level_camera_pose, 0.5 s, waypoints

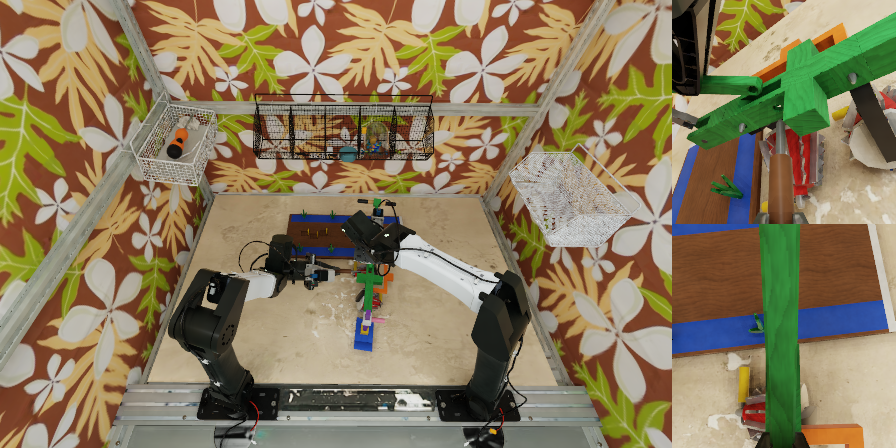R 113 709 478, 9 82 57, 99 -1 -14, 9. L 7 759 436, 95 27 15, -4 59 -81, 12. Camera 874, 1 78 63, 100 -1 0
R528677370509582557599499486009 L502690359595527515496559419012

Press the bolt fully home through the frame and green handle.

R529677369508581558599500486000 L502690359595528515496559419000
